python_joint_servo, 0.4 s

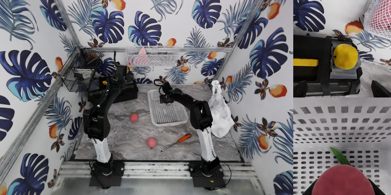R joints 25 131 108 -39 9 17, 511 -89 57, 47 6 -88, 11 -99 -1, 62. L joints -12 107 103 -28 -16 -23, 545 239 285, 85 11 -51, 24 -95 18, 94. Camera -142 59 878, 64 1 -77, 1 -100 0
right.servo_j([0.443, 2.293, 1.887, -0.687, 0.148, 0.299])
right.gripper.move(0.062)
left.servo_j([-0.207, 1.867, 1.792, -0.483, -0.281, -0.402])
left.gripper.move(0.094)

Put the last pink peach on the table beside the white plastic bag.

right.servo_j([0.377, 2.268, 2.269, -1.147, 0.218, 0.455])
right.gripper.move(0.058)
